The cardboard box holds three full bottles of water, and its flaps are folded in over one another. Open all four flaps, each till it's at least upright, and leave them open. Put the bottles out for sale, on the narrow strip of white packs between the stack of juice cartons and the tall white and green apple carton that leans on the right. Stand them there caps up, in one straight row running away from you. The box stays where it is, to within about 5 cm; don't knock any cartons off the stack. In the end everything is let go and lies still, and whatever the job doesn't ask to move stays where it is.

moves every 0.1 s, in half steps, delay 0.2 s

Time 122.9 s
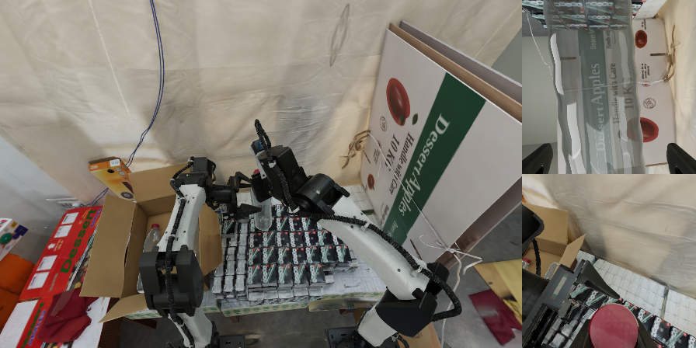C548 R492620358462555574588498547031 L492644357593535513488494599093

R575516524498526498490 L454504490511500515500
R577538526494528494490 L442494491521498517500
R561552523488522491490 L444492491521496517500
R565558525488524491490 L439490487523496519500
R569556524486526491490 L437486485527496523500
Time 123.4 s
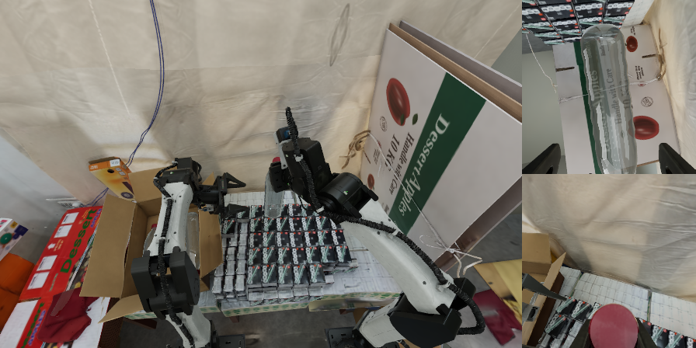C548 R507611361471547583594501533031 L481642356589540520487481597080

R561556517486522493490 L443488487523498521500
R569550520488524493490 L437492487525498523500
R577554518488526493490 L433496485527498525500
R565556517486522491490 L441500485521498523500
R571554520486524491490 L437502485523498527500
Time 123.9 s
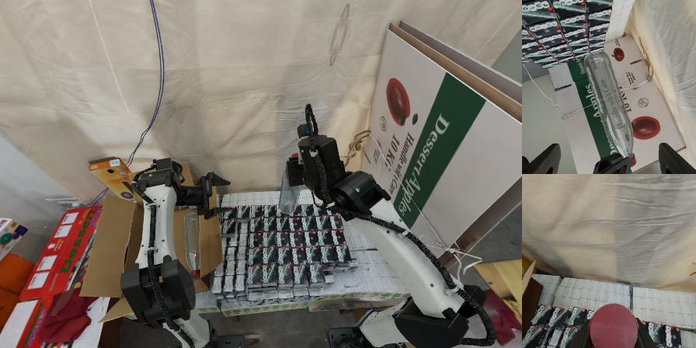C548 R519611365483547587598501519031 L470639354584546530487464592080

R573554522486526493490 L435506485525500529500
R563556517486522493490 L441506487521500525500
R571558518486524493490 L433512487521500529500
R575558520484526493490 L431520484522502533500
R563556519486524495490 L439520487519502529500
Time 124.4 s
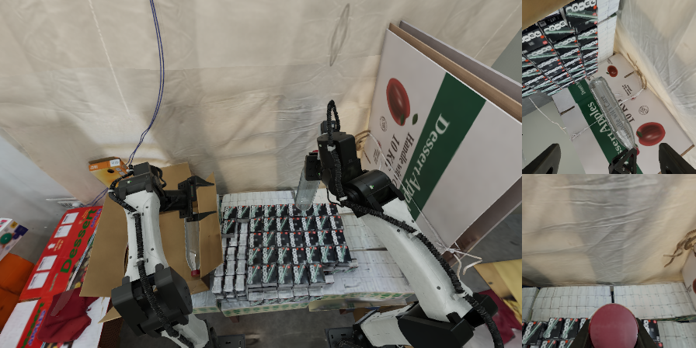C548 R536612368498547588600501501031 L456639353574553541492446584080

R569556522486526493490 L437528485518504531500
R573558522484526493490 L435540485518506533500
R563558521484522495490 L441542487514506531500
R571558524484526495490 L436550489514508533500
R575560526484526495490 L434554493516510537500
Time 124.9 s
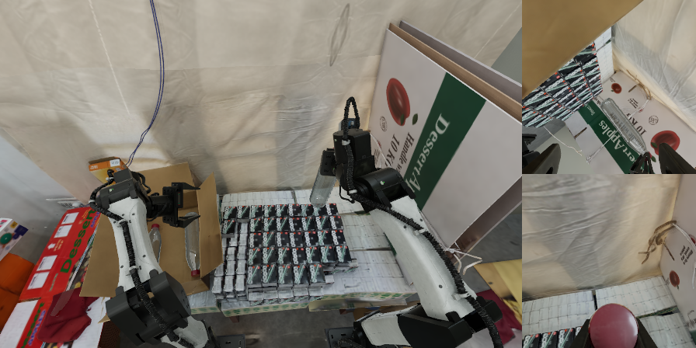C548 R550612371513547588599501485031 L444641350564560549503435576080

R563562525484522495490 L440550493516510535500
R569562530482524495490 L440556495516512537500
R572564534482526497490 L438560495518514541500
R560566535482524497490 L446556497516512535500
R566570541482526497490 L442564497516516539500
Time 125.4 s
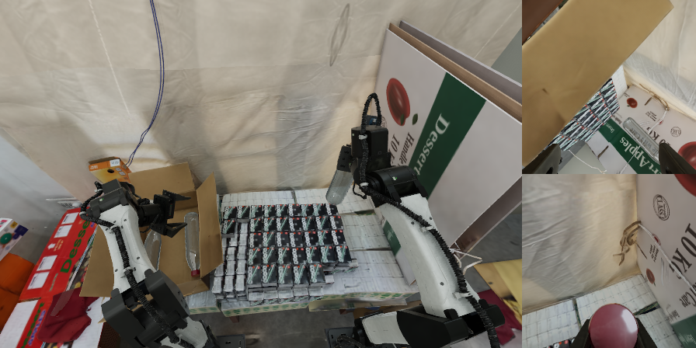C548 R564612372525546585596501471031 L435648348555566551517431570080

R572572546482526497490 L440570499516520543500
R556566543484520499490 L450558499512518537500
R560570541486522497490 L450564499514520539500
R560574539488524497490 L448574499514524543500
R552598539488518499490 L448594497512528547500
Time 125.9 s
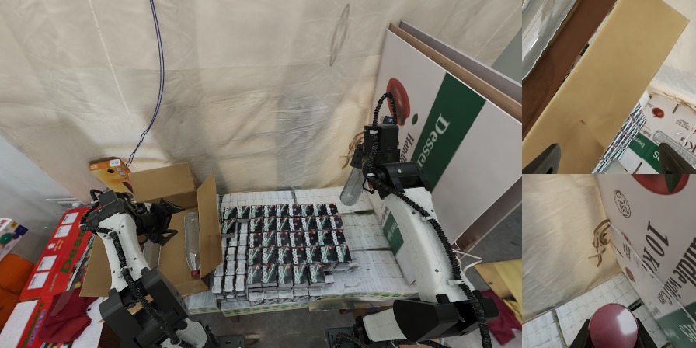C548 R579616375540548578589500455031 L426659346545572552539431561080

R548630537486512499490 L446596499514532549500
R536660532480506499490 L450594501514534549500
R525662519480502499490 L450596503512536549500
R513612513486498499490 L460576504508526536500
R509584511494496500490 L464576504506526534500
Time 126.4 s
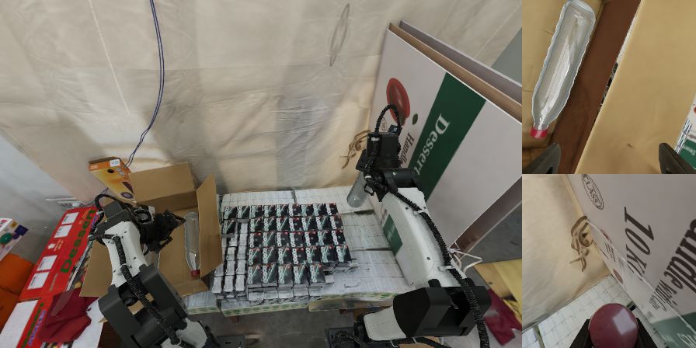C548 R588626378547548574584501446031 L421672345537578551562439548080

R507566510 L468578504504524530500
R510572509 L472582503501524528500
R506568504494494500490 L476568503499516520500
R504572500490494499490 L478562503499514516500
R502568500490494499490 L484558501499514514500
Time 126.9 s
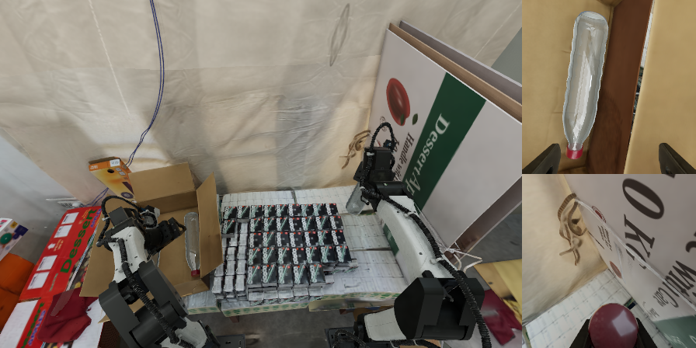C548 R592641380548549572583500444031 L416683345528582550582452532080

R502568500490494499490 L486560499497514512500
R502564498490494499490 L488558497495512512500
R502562498488494499490 L490554497495510510500
R502560496488494499490 L492552498496508508500
R500560496488494499490 L492552498496508508500
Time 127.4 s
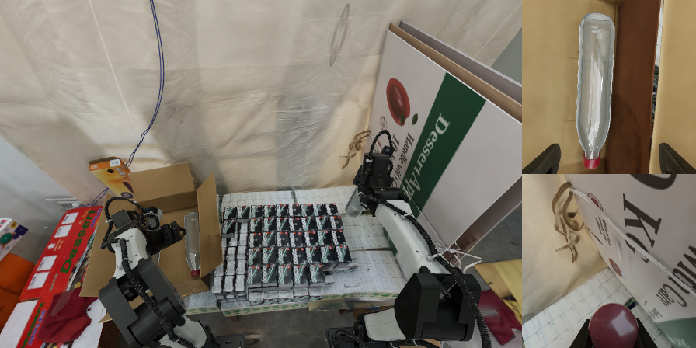C548 R593647380548549573583501445031 L414687345525583550588459524080

R500562496488494499490 L492552498494508506500
R498560496488494499490 L494550498494508506500
R498556496488494499490 L496546498494506504500
R498550496488494499490 L498540498494504502500
R496548494488494499490 L498538496494502500500
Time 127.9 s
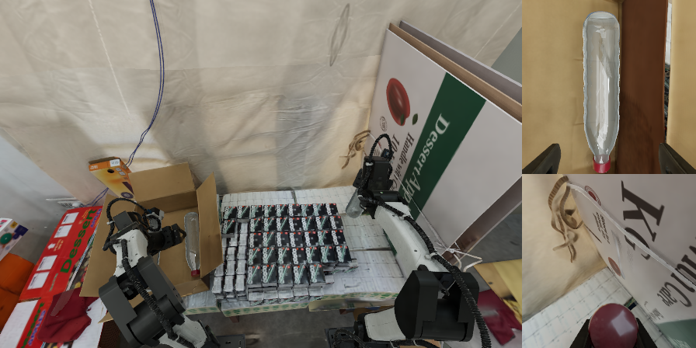C548 R594650380548548573583501445031 L413690345523584549591463520080

R496548494486494499490 L498538496494500498500
R496548494486494499490 L498538496492500498500
R496548492486494499490 L500532496494500498500
R496544492486496501490 L498518498
R498532494490498501490 L498506500
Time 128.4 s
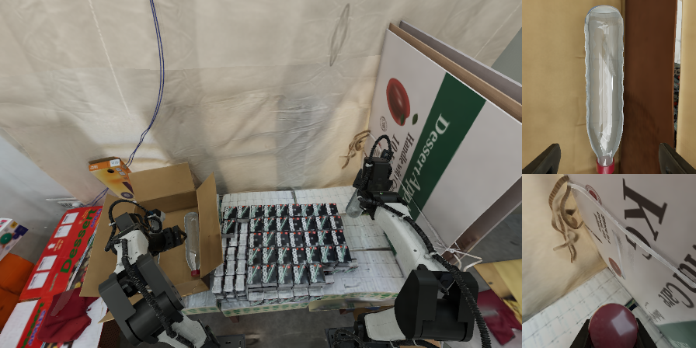C548 R594651380548548573584500445031 L413693345524585548591464520080

R498518498494498500490
R500514500
R500512500
R500510500
R500508500
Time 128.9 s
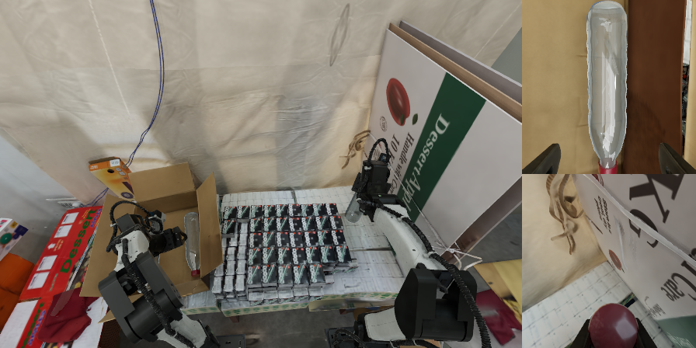C548 R593654379546551573585498447031 L413695345523585547591464520080

R500508500
R500508500
R500508500
R500508500
R500508500
R500508500
R500508500
R500508500
R500508500
R502518502 L507524514
R502528502 L515550529498500502500
R502532504 L518562535
R502530508 L518566545
R501522512 L509562553504494506500
R501506514510502501490 L502546548506492506500
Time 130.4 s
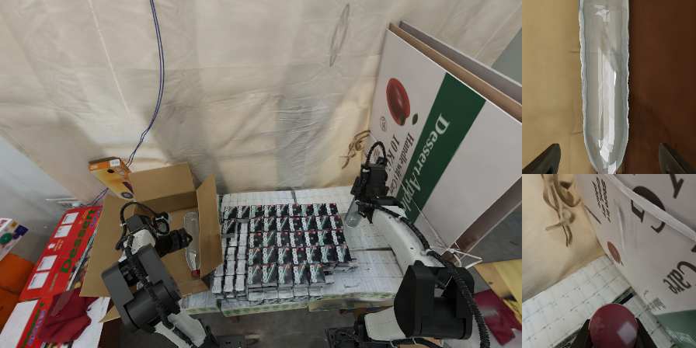C548 R593660378546554570585496447031 L416703347526586544591463519080

R501500514510502501490 L502548548506492506500
R501498514510500501490 L501550550508492506500
R501502512510500499490 L503554550506494504500
R501506510508500500490 L506552546506494504500
R501510510508502500490 L502540542506494504500
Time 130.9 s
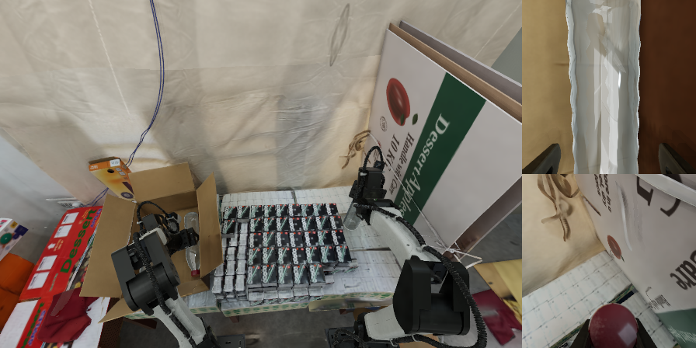C548 R593664379546555570585496447031 L419714354524586544592465519080

R502516508 L498530542508494504500
R502516506 L498516532506494502500
R500514504 L501504526506496502500
R500514504 L501502524
R500514502 L501502520
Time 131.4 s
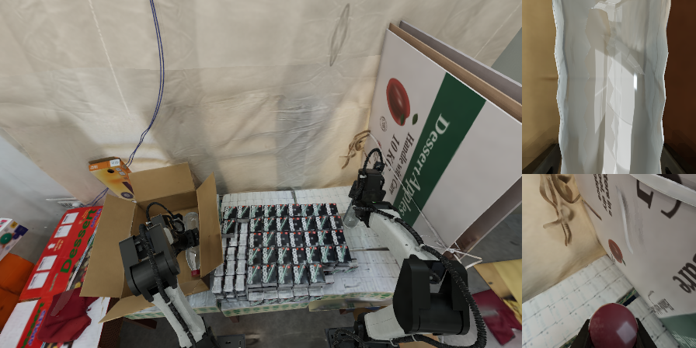C548 R594664380547552572585498447030 L420723358523587544592465521079

R500514502 L503502518
R500514502 L503502518
R500514502498500500540 L503502516502500500460
R500514500498500502540 L503502514502500500460
R498518498494500502532 L501498512502498500460
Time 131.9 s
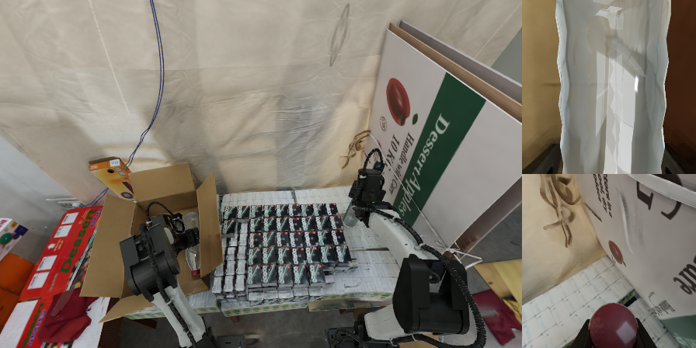C548 R594664380547550573585498447034 L420724359522586546592466521070

R497538486484498503500 L499498512502498500460
R495544482480498503500 L499498512502498500460
R495544482480498503500 L499500512502498500460
R497544482480498503500 L499500512
R497538482480498503500 L499498512
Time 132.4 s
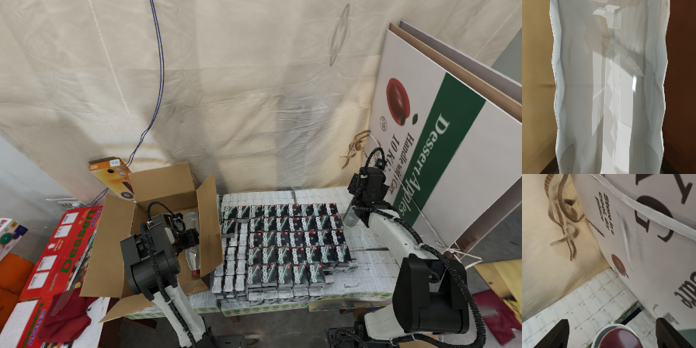C548 R594660383548544576584502446070 L420724360522586546592466521057

R497528486484498503500 L499498512
R483500471488498501500 L496462504
R472472457492498502500 L494424498
R463448442494496502500 L492390492
R457424434 L489356487502496498490
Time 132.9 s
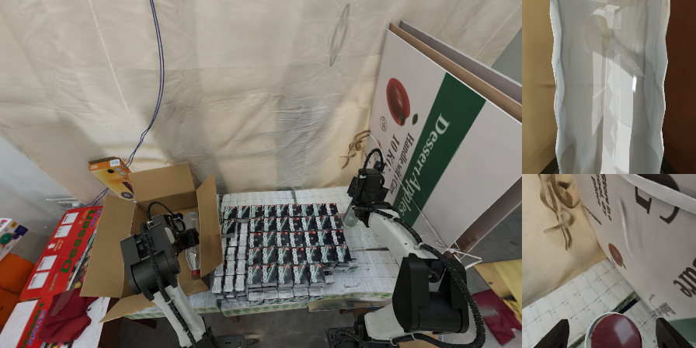C548 R594664380547550572584498446070 L420724360522586545592466521057

R459418432502492500500 L488328495507484488490
R475442449 L485342515516486491490
R475446451500492498500 L481334527523476485490
R469450450498484498500 L485334523523470477490
R472454461498486498500 L489354517521474479490
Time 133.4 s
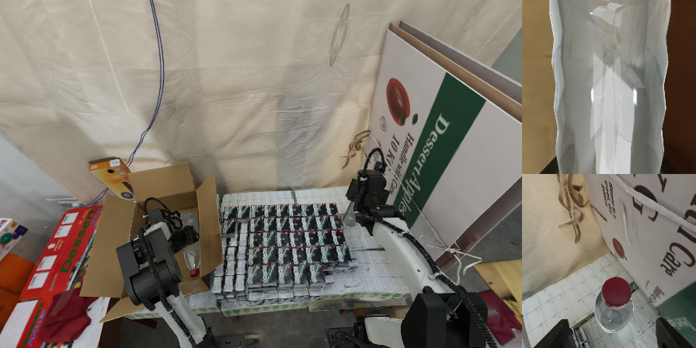C548 R587655372544551574586499449070 L422714355524590537589464528057

R468448458500480500500 L495342520523474477490
R473462471500482500500 L497360522525482483490
R473466477500482498500 L499366524527486485490
R465456470502476498500 L501350522527480479490
R469460474500480498500 L505356522529486481490
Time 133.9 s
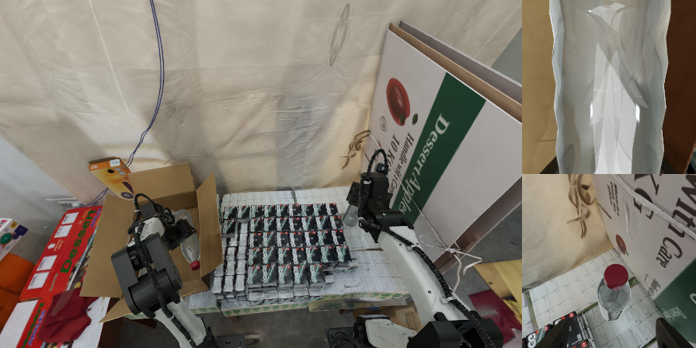C548 R584651365540552575589499454070 L420704355526589538580458544057

R462450466502474498500 L509332522529478473490
R469458474502478498500 L515346523531484478490
R471458476502480498500 L513354521529486479490
R465450470502476498500 L513344517527484477490
R469454474502478498500 L509356514527486481490
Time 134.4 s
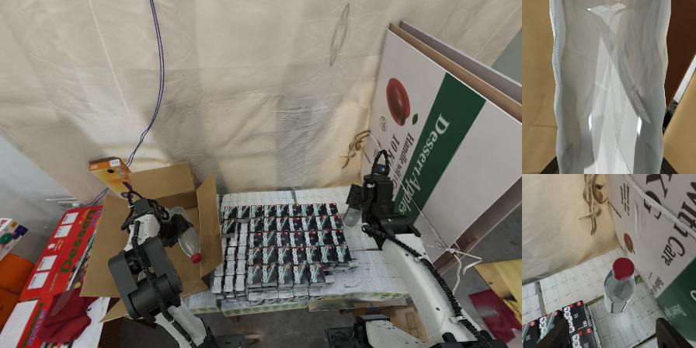C548 R580647362533553578592499462070 L420695356528587541569452554057

R462440468506474498500 L511336515527482477490
R469446474506478498500 L509352512529486483490
R469450474506478498500 L509354511529488485490
R461448472504476500500 L514340509529484479490
R465454474504478500500 L512350507529488483490
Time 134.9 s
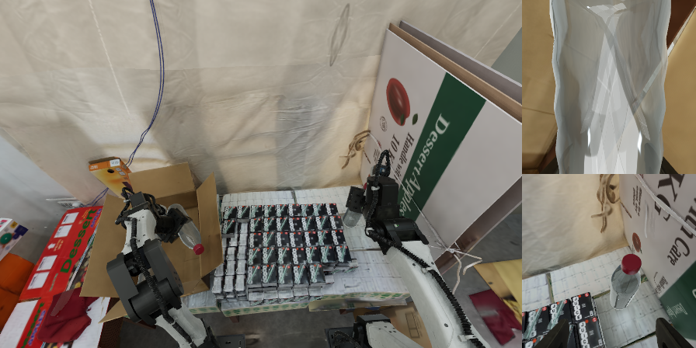C548 R577644358526553581595499470070 L422687357533585542558447562057

R457444470506474500500 L518332509529482477490
R467452474506478498500 L514348505531488484490
R469454474506478498500 L516350503529488483490
R461450472506476498500 L524338499527486477490
R465454474504478498500 L522350499527490481490
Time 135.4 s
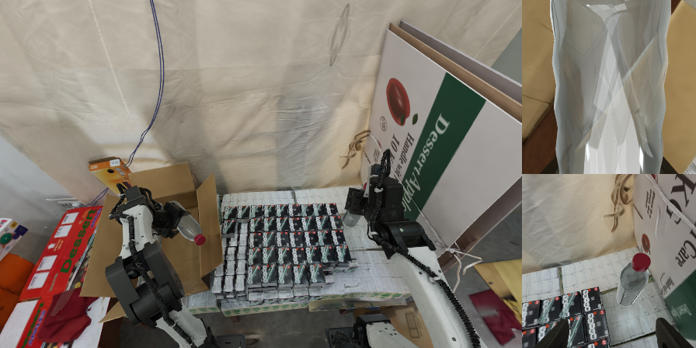C548 R573641355519553582597500478070 L423679357536583544546444569057

R455444470506474498500 L530334500527486475490
R467452472506480498500 L528352497529490481490
R465454472506480498500 L532352494527490479490
R459452470506478498500 L542340492525490475490
R463454474506480498500 L540348494527492479490
